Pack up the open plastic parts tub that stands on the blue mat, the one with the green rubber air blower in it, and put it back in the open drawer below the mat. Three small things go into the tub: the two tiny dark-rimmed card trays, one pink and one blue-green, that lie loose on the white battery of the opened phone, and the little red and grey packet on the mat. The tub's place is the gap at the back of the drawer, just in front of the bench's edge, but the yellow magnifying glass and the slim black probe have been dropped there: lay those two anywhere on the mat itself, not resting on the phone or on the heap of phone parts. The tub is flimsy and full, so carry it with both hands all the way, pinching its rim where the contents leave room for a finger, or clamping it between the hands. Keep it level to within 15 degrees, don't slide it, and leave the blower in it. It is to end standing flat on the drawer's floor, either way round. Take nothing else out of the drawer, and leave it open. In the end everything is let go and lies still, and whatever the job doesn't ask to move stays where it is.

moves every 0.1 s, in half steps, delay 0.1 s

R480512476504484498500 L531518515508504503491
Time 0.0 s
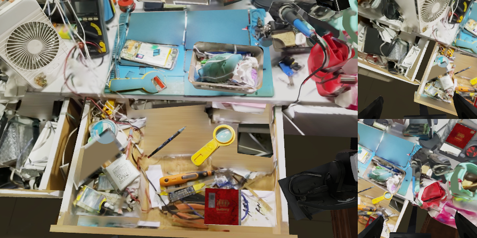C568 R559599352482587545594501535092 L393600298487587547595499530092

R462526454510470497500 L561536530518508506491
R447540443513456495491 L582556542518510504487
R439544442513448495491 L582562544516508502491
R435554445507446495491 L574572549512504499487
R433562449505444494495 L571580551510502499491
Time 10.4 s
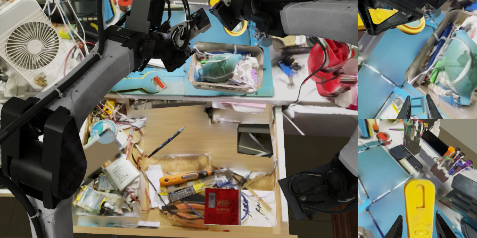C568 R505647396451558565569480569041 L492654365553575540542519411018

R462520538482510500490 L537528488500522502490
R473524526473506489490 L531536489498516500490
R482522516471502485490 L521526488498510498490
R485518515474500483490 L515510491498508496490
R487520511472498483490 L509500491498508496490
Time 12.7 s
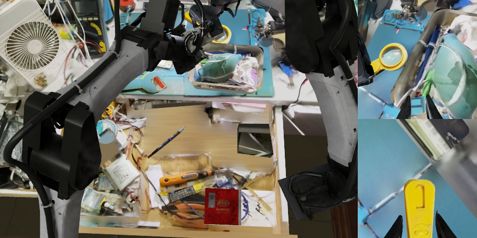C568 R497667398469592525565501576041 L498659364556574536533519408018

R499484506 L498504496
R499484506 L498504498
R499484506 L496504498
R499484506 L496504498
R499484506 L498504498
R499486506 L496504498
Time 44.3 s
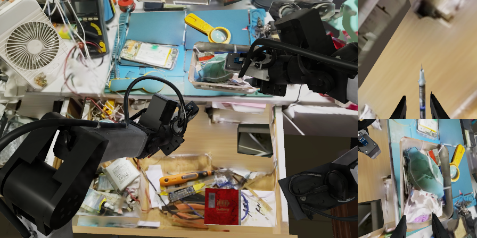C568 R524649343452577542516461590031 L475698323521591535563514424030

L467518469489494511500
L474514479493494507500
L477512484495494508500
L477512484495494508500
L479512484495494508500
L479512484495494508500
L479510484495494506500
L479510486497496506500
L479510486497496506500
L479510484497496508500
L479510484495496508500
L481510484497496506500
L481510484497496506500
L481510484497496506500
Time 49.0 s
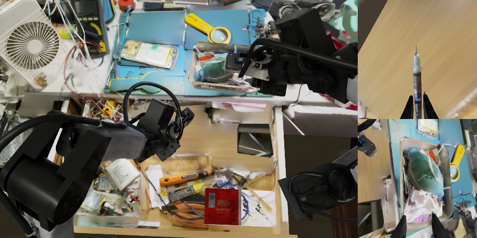C568 R524649343452577542516461590031 L471702320516594531565513425011

L498496496500500500489
L498496496498500500489
L512454499500506496490
L524412504505512492490
L537372510507518487490
L554346523514524479490
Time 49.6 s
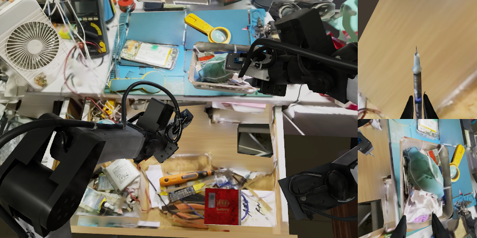C568 R524649343452577542516461590031 L470693317516595527563511423012

L551340533512532479490
L540342538510536479490
L515356552508542479490
L494366562506544480490
L480396576504544484490
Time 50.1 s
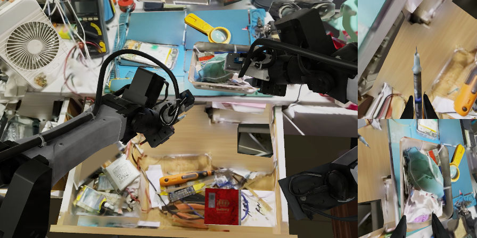C568 R524649343452577542516461590031 L470672322526594520551504414012

L479422586503546486490
L474456600501544492490
L466478603500542498490
L470486606504540498490
L472488602508536497490
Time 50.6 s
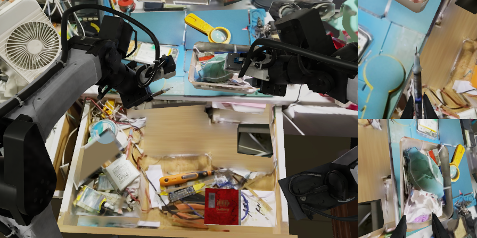C568 R524649343452577542516461590031 L460664342530595509533498406012

L484506581509528495490
L494524562507520495490
L505518533505514494490
L511504515503510494490
L513486507505508492490
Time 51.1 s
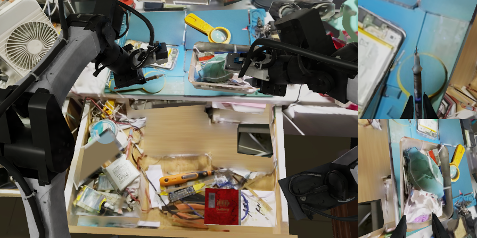C568 R524649343452577542516461590031 L456670352530595507524499403012

L513480509505506492490
L511482507503504492490
L511482507503504494490
L511482507505504494490
L511484507505504494490
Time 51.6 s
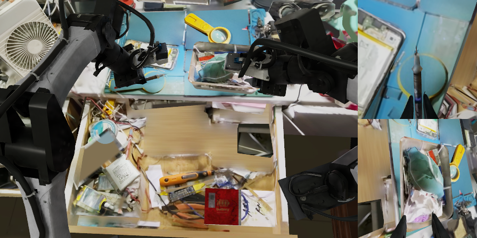C568 R524649343452577542516461590031 L457670353531595507523500403012

L510486505503504494490
L510486503503504494490
L510486503503504494490
L510486503503504494490
L510486503503504494490
L510486503503504494490
L510486503503504494490
L508488505
L506488505
L504488504
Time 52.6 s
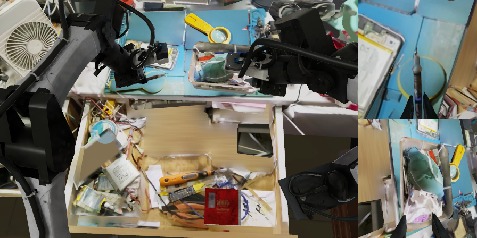C568 R524649343452577542516461590031 L458669353533594507521500402012

L502490504
L502490504
L502490504
L502490504
L502490504
L502490504
L502490504
L502492504
L502494504
L500496502
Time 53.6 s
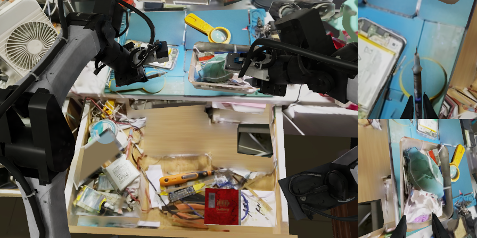C568 R524649343452577542516461590031 L458668353533594508521501402012

L500496502
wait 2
R478504500 L500504500498500500490
R456508498 L498512498496500500490
R444516499 L498520496496500502490
R446518501 L499528494494498501490
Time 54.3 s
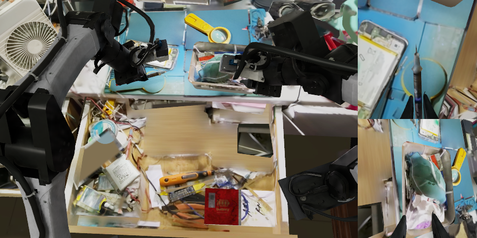C568 R518650342451577541514461591031 L458667354534594508521501402012

R459524506500508500500 L499528492492498501514
R469530509500508500500 L497528492492498501514
R483524506500508498500 L501500494496486496511
R496522500496506496500 L504470498503472488500
R502514498498504498500 L507464495502458482500
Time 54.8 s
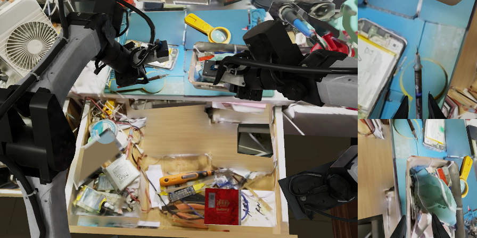C568 R512654343451577542516461591031 L459669354535593509524500403024

R502512498 L505454490500450480500
R502512498 L507450489498448478500
R502514496 L510460485494446477500
R504514496 L512466483492446477500
R504514496 L514466481492446475500
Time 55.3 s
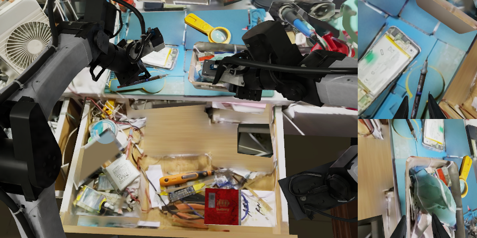C568 R512653343451576542516460590031 L460662354542587525554498416024

R504514496 L520462482492446475500
R504514496 L524460480492446475500
R504514496 L534456481492446475500
R504514496 L546456478492448475500
R504514496 L558456484492446477500
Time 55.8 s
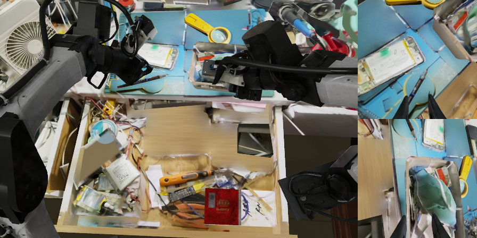C568 R512654343451576542516460590031 L464655354545581537574489434024

R502512496 L561456490492444479500
R502510496 L562476498490442481500
R500504498 L562494502488442483500
L560504506486440483500
L561508514487440485500
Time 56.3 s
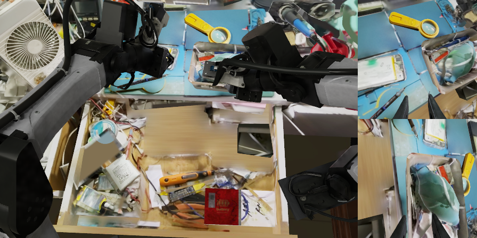C568 R512655343452577542517461590031 L479648355543577547588476459024

L556514522491444487500
L550520527495450489500
L536538526497462494500
L528548525498474498500
L514542517498484502500
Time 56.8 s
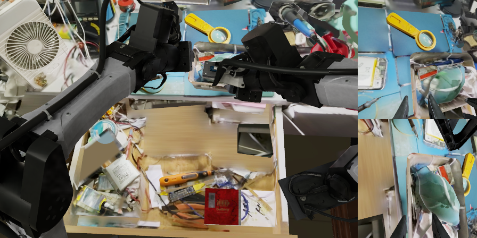C568 R512655343452577542517461590031 L489652358538575554593467481024

L507526509500488502500
L505508507502492502500
L505502507504494502500
L506504505504494502500
L506504505504494502500
